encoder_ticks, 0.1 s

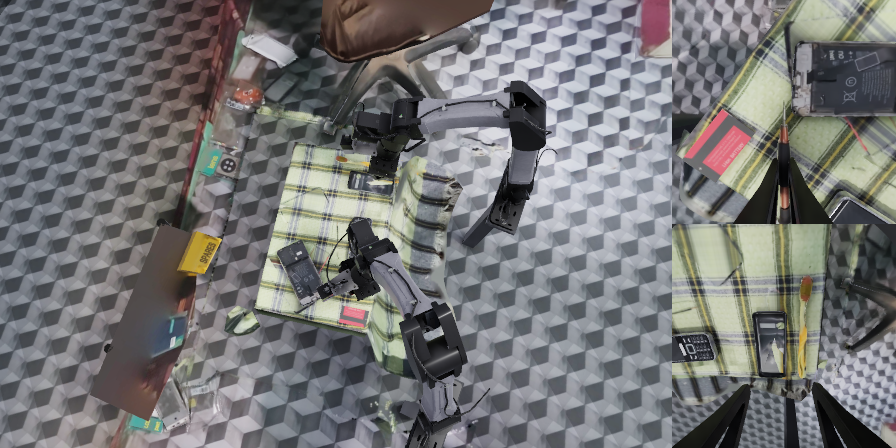R joints 15 104 82 -59 0 4, 357 -209 96, 13 4 -99, 19 -98 -2, 68. L joints -43 116 79 -54 -20 -94, 310 106 27, 24 27 -93, 76 -65 1, 11. Camera 249 327 1296, 12 -27 -95, -92 -40 0
2223,3235,2984,1375,2053,2095,68,1556,3362,2949,1439,1815,984,11

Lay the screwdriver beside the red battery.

2223,3235,2984,1375,2053,2095,68,1558,3381,2921,1449,1807,936,0
